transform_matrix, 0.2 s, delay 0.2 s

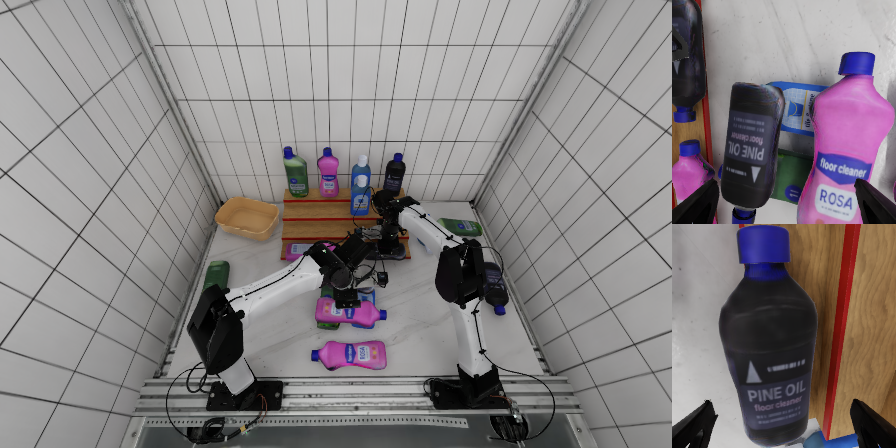R 458 -119 91, 21 3 -98, 98 -4 21, 92. L 251 6 157, 25 -31 -92, -97 -3 -26, 90. Camera -120 54 889, 64 0 -76, 0 -100 -1
right matrix: 0.035 0.977 0.210 0.458 0.999 -0.042 0.027 -0.119 0.035 0.209 -0.977 0.091; gripper: 0.092
left matrix: -0.057 -0.965 0.254 0.251 -0.950 -0.025 -0.310 0.006 0.306 -0.259 -0.916 0.157; gripper: 0.090

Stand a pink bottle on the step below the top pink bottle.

right matrix: 0.029 0.979 0.203 0.455 0.999 -0.035 0.024 -0.118 0.031 0.202 -0.979 0.093
left matrix: -0.078 -0.991 0.107 0.223 -0.981 0.058 -0.186 0.023 0.178 -0.120 -0.977 0.125; gripper: 0.092
